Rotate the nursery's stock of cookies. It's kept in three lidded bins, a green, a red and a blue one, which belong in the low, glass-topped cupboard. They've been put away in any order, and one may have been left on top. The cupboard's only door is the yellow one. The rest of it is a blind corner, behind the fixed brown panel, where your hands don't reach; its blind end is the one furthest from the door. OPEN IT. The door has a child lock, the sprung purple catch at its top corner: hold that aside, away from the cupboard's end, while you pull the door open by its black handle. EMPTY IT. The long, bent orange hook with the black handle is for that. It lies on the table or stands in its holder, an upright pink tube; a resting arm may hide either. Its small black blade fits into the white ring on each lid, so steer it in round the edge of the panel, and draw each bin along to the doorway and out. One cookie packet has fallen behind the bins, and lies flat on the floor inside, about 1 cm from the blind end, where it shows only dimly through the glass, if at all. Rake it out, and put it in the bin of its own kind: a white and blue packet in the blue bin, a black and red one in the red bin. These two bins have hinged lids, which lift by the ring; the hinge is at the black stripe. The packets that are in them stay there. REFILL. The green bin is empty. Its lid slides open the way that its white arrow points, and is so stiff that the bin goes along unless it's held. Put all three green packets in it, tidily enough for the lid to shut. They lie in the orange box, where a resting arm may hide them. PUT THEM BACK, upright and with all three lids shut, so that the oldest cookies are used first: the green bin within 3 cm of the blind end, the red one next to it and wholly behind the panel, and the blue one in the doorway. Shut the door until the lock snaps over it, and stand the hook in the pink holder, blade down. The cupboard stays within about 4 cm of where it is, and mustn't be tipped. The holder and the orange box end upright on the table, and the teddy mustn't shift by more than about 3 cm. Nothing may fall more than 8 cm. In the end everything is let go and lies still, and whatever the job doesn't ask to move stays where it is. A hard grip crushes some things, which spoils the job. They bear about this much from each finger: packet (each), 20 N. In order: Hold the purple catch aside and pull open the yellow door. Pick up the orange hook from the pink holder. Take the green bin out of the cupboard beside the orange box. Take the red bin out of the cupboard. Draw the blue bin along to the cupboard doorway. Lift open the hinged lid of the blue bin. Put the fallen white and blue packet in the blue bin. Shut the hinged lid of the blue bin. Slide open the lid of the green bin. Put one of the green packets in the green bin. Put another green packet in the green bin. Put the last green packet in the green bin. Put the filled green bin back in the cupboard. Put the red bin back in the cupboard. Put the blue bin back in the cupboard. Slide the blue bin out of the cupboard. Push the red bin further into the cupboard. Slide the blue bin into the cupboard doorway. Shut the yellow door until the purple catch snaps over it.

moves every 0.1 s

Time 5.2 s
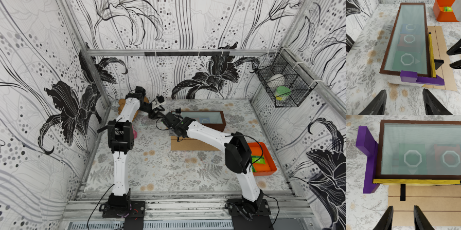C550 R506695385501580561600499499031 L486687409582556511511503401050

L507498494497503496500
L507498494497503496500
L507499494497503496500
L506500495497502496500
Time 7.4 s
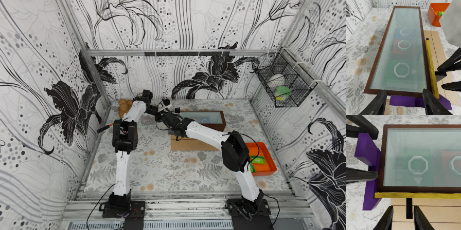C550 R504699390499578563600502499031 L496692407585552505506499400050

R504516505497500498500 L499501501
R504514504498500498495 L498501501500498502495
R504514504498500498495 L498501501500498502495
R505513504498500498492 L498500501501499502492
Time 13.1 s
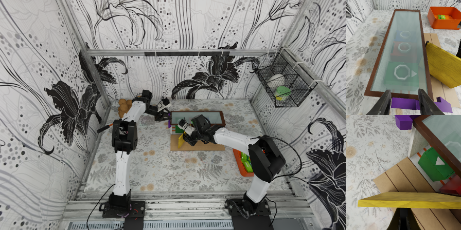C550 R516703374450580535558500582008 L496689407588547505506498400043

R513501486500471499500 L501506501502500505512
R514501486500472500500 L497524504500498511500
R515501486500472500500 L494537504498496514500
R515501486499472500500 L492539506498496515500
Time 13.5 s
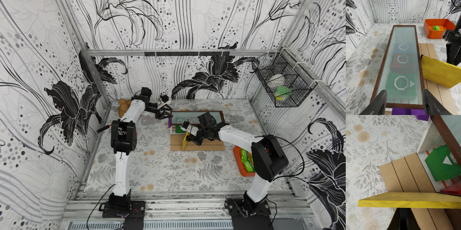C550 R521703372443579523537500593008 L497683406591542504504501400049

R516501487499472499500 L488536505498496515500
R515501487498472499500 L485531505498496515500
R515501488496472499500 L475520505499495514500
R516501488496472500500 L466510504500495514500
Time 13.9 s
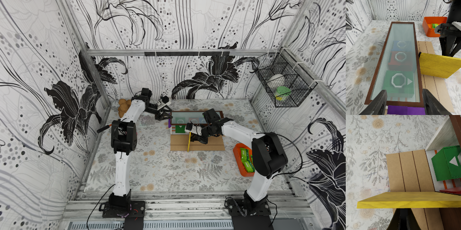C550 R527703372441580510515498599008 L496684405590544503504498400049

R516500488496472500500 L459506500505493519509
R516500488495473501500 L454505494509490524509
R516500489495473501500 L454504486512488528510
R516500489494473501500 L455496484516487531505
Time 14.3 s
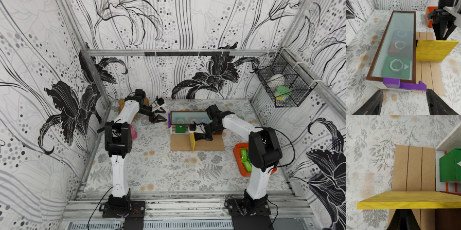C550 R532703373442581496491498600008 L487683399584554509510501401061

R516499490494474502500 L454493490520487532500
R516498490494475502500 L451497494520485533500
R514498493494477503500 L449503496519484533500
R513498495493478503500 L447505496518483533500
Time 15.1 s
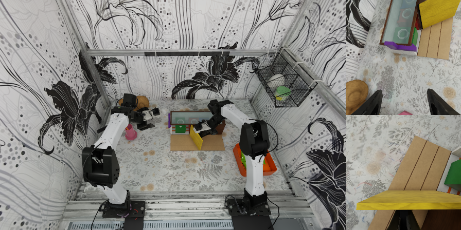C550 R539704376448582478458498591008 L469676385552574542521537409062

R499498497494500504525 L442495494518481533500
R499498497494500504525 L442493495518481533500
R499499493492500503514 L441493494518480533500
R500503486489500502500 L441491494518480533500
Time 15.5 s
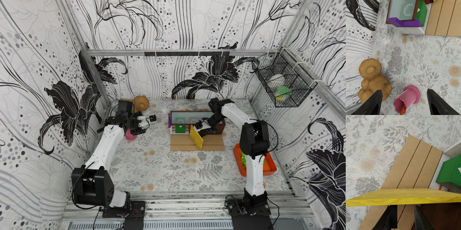C550 R538702379446582481457492590033 L458674379530576558521554418062

R503498483487500502500 L441489493518480533500
R507494482487500501500 L442486492518480533500
R513484488490501501500 L442485491518480532500
R517475494492503501500 L442483490518479532500
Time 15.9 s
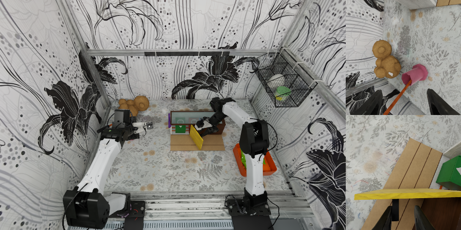C550 R540699379444580480458494591033 L447671373507571570515569429062

R512474484492510504500 L442482489518479532500
R506477469491515506500 L442480488518478532500
R500480455490520508523 L441478486519478531500
R496471458495523510523 L442476485519478531500
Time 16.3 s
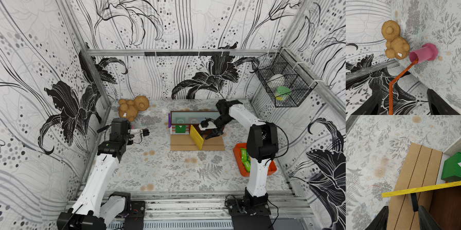C550 R543695371437576483471498596049 L437669366486559579505580441062

R493471463499526511540 L442474484519478530500
R493478466499527511534 L442472483520477530500
R493488467498527511520 L442471481520476529500
R493494470498527512500 L441471479520476529500
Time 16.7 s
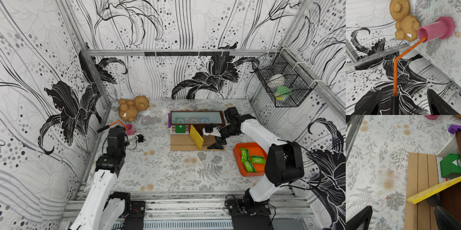C550 R543690359428570502497495600088 L427667361468541585491588454062

R491499472498526512500 L452472485516478522500
R491501476499524512500 L464475490511482516500
R492499485499520510500 L474477495508484511500
R494500491499517508500 L476485495506485508500
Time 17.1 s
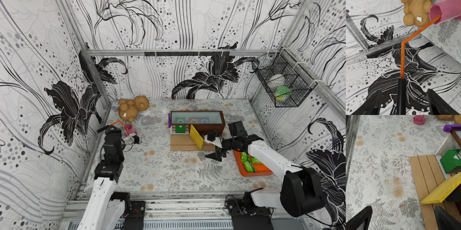C550 R542691349423562516518496598088 L422663359460529587483591462062

R496502494498514506500 L477488494505485507500
R498505492498512504500 L478490494504486506500
R499505492498510503500 L480492493503487505500
R500505493498509502500 L482495494502488504500
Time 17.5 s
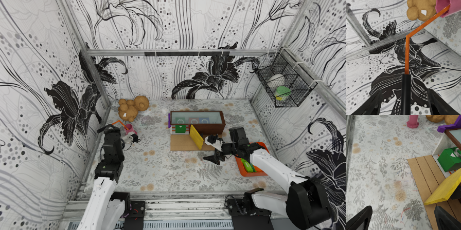C550 R541692347422558523527498596088 L420660359455525586482592464062

R500505493498508502500 L485497494501490503500
R500506492499507502500 L488499494500492502500
R500507491499507502500 L491499495500494501500
R501505494499506501500 L494499496500496501500
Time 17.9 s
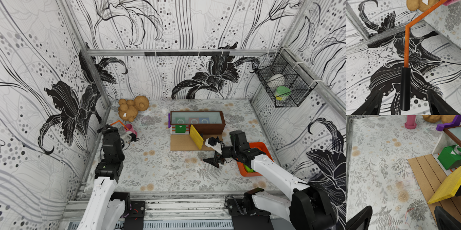C550 R540693345421556526532500595088 L417660358449523583483591463062

R501504497499505500500 L497500498
R501502499499504499500
R501504498499503499500
R501504497
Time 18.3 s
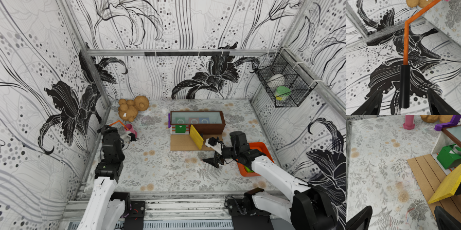C550 R540693345422556528534500594088 L417660357447523582483591463062

R501504497
R501503498
R501502499
hold
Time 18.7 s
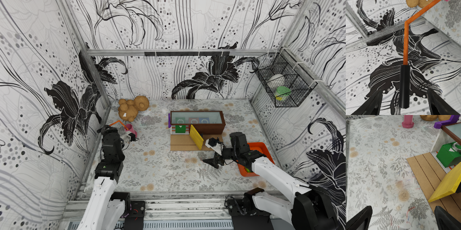C550 R541694344423556529535501594088 L417660357447523582483591463062

hold
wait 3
L500500502
L499500505500502500500
L494500509499501500500
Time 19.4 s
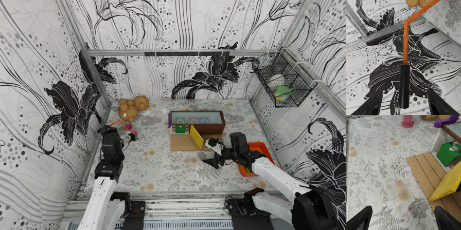C550 R541694344423557529536501593088 L416660358447523581483591463062

L492501513
L494500513498502500500
L496497512
L497493511501502500500
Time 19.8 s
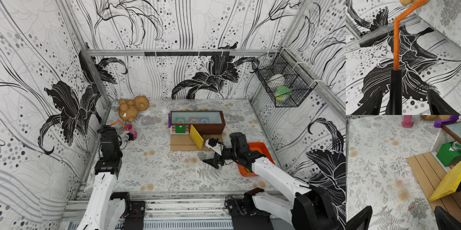C550 R541694344423557529536501593088 L413663360446528580484589458062

L496490511
L496489511502501501500
L497487509502501501500
L497485509503501501500
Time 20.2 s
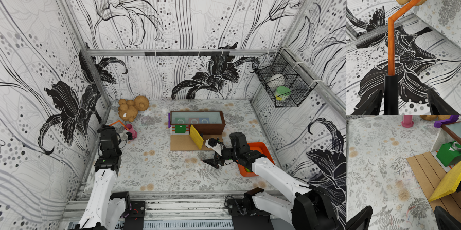C550 R541694344423557529536501593088 L411665362446530579484588456062

L496486509503501501500
L497487508503501501500
L499486507503502501500
L501485506504502501460
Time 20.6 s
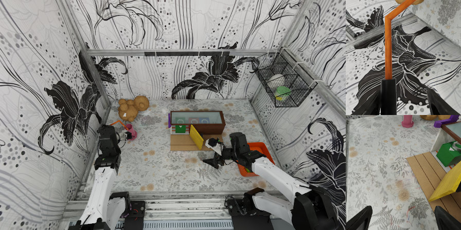C550 R541694344423557529536501593088 L410666363446530578484588455053

L501484505504502501460
L502486504503501501460
L502494502500501500477
L501497501499501500484
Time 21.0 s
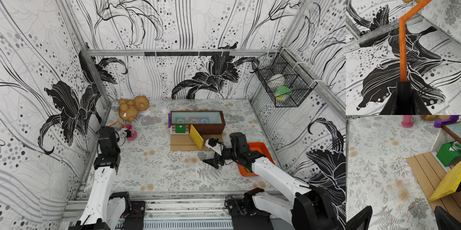C550 R541694344423557529536501593088 L410662364446527580484589458017

L500498501499500500484
L501498501499500500484
hold
hold
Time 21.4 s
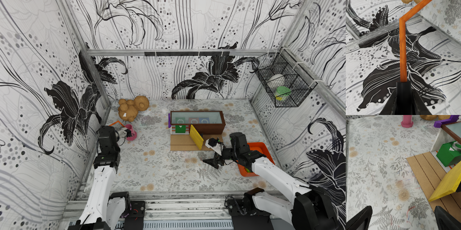C550 R541694344423557529536501593088 L410662364446528579484589457017

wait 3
L499499498501500500490
L500498496502500500490
L500498496
L500499497
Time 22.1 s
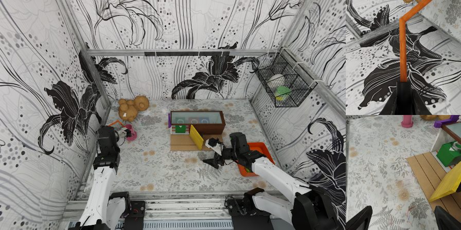C550 R541694344423557529536501593088 L410661364446527580484589458017

hold
L500502499
L500502499
L500502499
L500502499
L500502500
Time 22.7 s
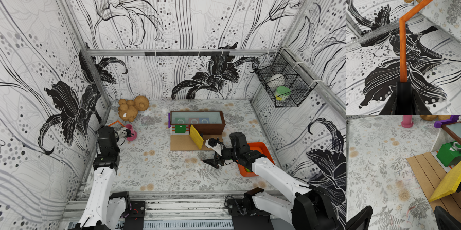C550 R541694344423557529536501593088 L410661363446527580483590459017

L500503500
L500503500
L500502500
hold
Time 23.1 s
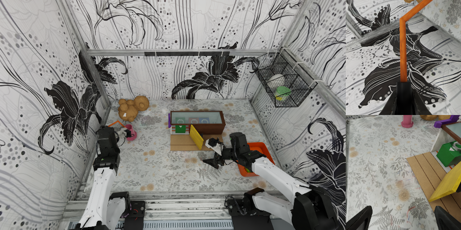C550 R541694344423557529536501593088 L410661363446526580483590459017

L500498496502500500490
L500495491504500500490
L501491486506500501490
L501487483508500501490
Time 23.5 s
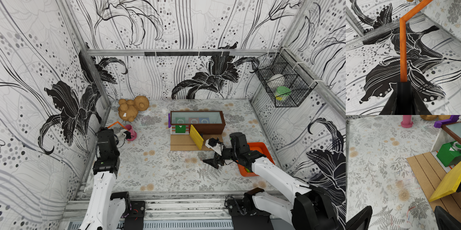C550 R541694344423557529536501593088 L410660360446523581483591463017

L501484481509499501490
L500484481509499501490
L500483480510499501490
L500483480510499501490
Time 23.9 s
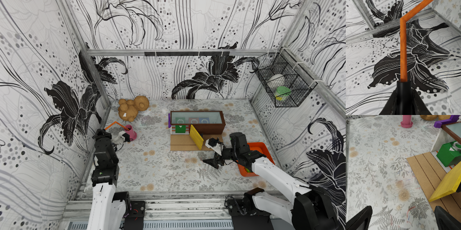C550 R541694344423557529536501593088 L411654353446512583482595474017

L500481479511499501490
L501480480511499500490
L501478479512499499490
L501476478514499497490
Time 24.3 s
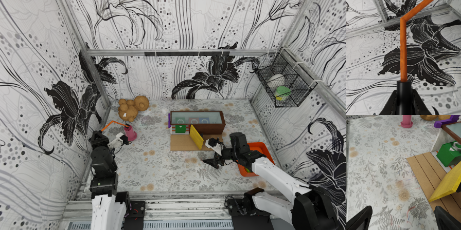C550 R541694344423557529536501593088 L411647346446500584480597487017

L503489485511499488490
L505502493509500480490
L508513500506501474490
L510514501506501472490
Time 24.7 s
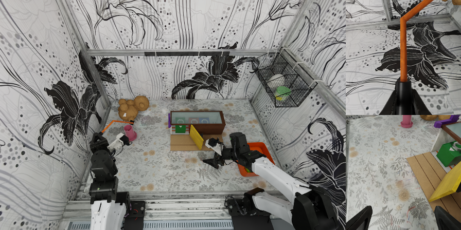C550 R541694344423557529536501593088 L414649345448502586496600495017

L510514502505500471490
L510513502505499470490
L512513502504499470490
L514513501504498469490
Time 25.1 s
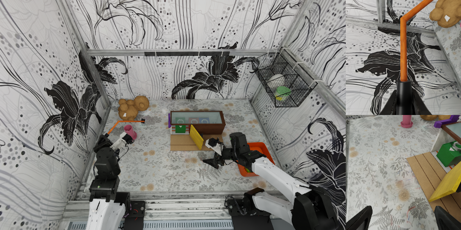C550 R541694344423557529536501593088 L419655346454514587522597496017

L516514500503498469490
L517515500502497469490
L519518500501497470490
L521519499500497470490
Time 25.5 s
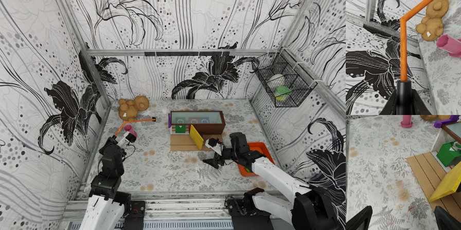C550 R541694344423557529536501593088 L426662348462527589548587494017

L524520498499497470490
L525520497497496471490
L527520495496496471490
L528521493494495472490
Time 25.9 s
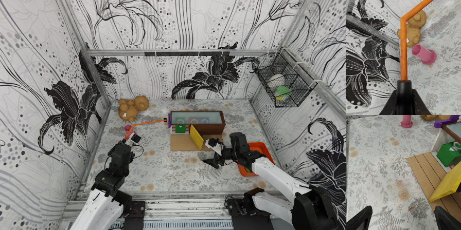C550 R541694344423557529536501593088 L437672348474541587569571487017

L529521490493495473490
L529521488492494475490
L517512490495493482490
L516512489494492483490
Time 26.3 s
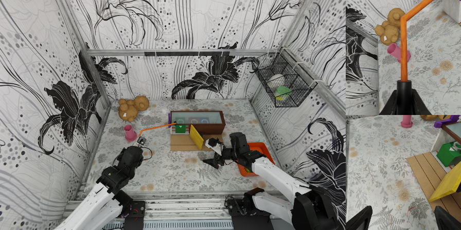C550 R541694344423557529536501593088 L447680345486554583583552480017

L519513487494492483490
L515508490495494487490
L515510487494493487490
L516511484493491486490
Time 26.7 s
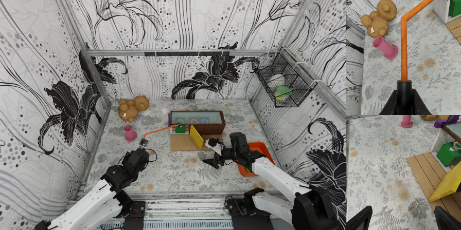C550 R541694344423557529536501593088 L454686341492562578590539478017

L521515479490491485490
L521516477489490485490
L516514477489487485490
L515513476490486485490
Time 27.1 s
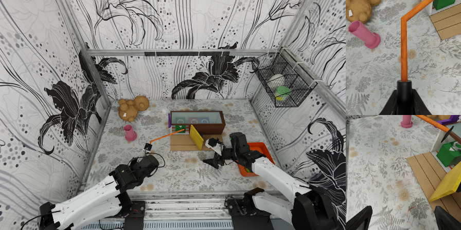C550 R541694344423557529536501593088 L462693334499572569595523478017

L511510477491486488490
L508508479492487490490
L504504482494487492490
L503503484494487493490
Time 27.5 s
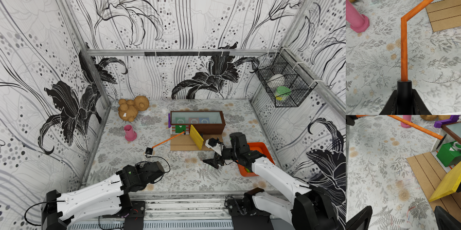C550 R541694344423557529536501593088 L467697328501578563598511485017

L501501485495487494490
L500501486495487495490
L499500486496487495490
L498500486496487496490
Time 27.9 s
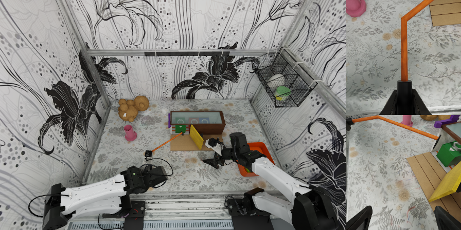C550 R541694344423557529536501593088 L469700323501581558600504494017

L498500486497487496490
L497499486497487497490
L497499488498487497490
L496499489498487497490
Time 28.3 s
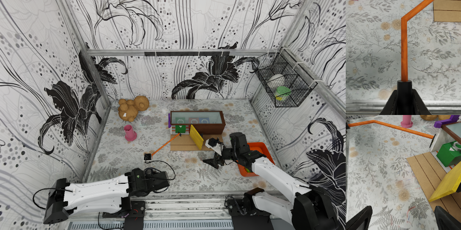C550 R541694344423557529536501593088 L471701319501584555600497504017

L497500492498488497490
L499501495499490498490
L499503503500494500490
L499506509501497501490
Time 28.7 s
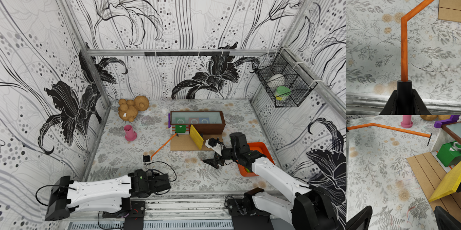C550 R541694344423557529536501593088 L472703318500585552599492512017

L498506513502498502490
L496508515502499504490
L496505514502501505490
L497503512501502505490
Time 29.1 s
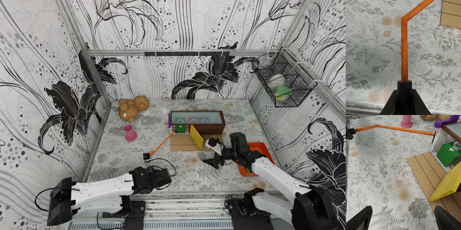C550 R541694344423557529536501593088 L472705322499585553598491516017

L497502510501502506490
L496502509501502506490
L496501509500501506490
L495501509500501505490
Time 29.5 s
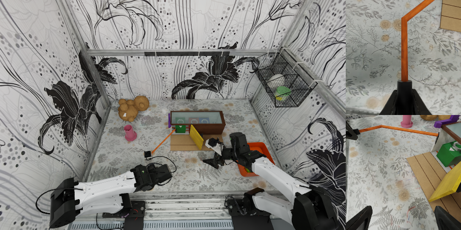C550 R541694344423557529536501593088 L472706325498585553598492516017

L495500507500501505490
L496499504501502505490
L496499502500502505490
L495499501500501505490
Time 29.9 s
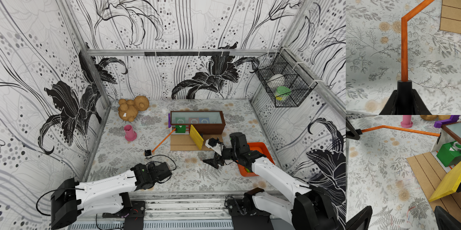C550 R541694344423557529536501593088 L473706327499585553598492515017

L494499501500501505490
L494499500500501505490
L494499500501501505490
L495499500501500505490
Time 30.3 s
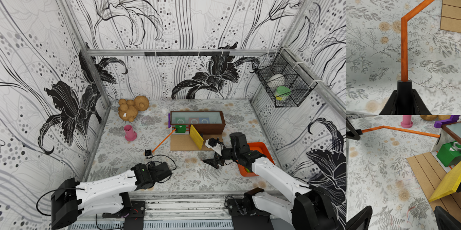C550 R541694344423557529536501593088 L473706327498585553599493515017

L495499501501500504490
L496498501501499503490
L498496502
L500496502
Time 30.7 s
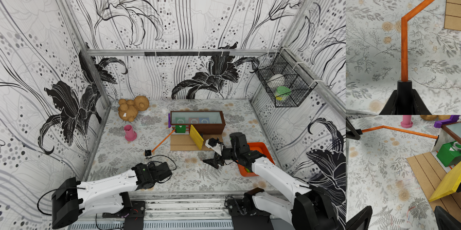C550 R541694344423557529536501593088 L471707327495585553599496515017

L500497502
L500498501
hold
hold
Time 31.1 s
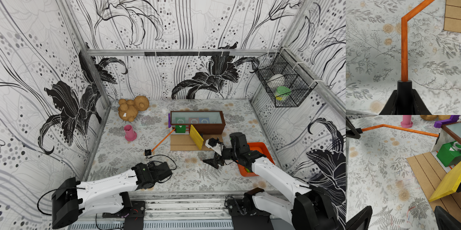C550 R541694344423557529536501593088 L471706327495584553599496515017

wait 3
L504500502501499499490
L506500505502498499490
L509501507502497499490
L511501508502497500490
L514501510503496499490
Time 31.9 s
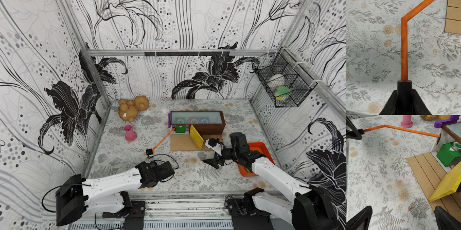C550 R541694344423557529536501593088 L473707328492584554598499518017

L515501511503496499490
L516501511504496499490
L517501511503497499490
L516500512503498498490
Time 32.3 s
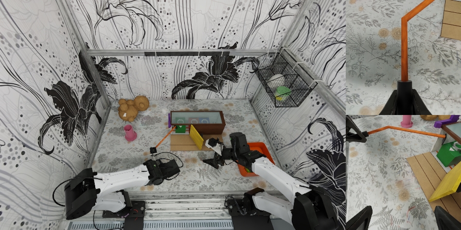C550 R541694344423557529536501593088 L477707332489583555598500521017

L515500513503499498490
L513499515502499498490
L513499516
L512499518
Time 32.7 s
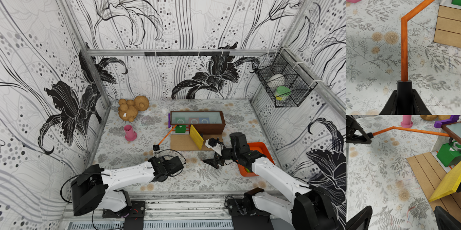C550 R541694344423557529536501593088 L481707336489582556597498523017

L512500517
L510501515
L508501510
L507501508
